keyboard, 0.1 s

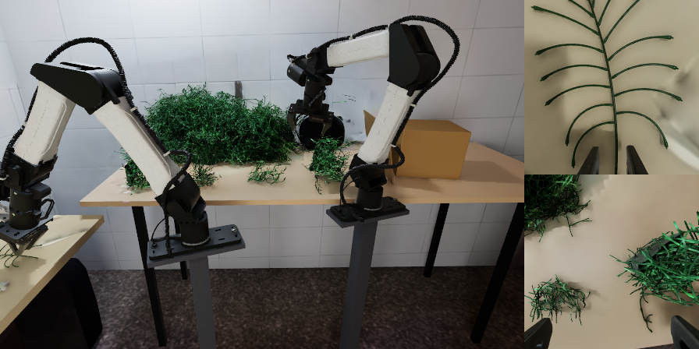R 148 236 959, -2 90 44, 96 14 -23, 93. L -595 442 611, -40 91 8, 19 -1 98, 22. Camera 471, 0 38 93, 100 1 0

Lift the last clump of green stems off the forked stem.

R> d13 r3 w1 e8 j1
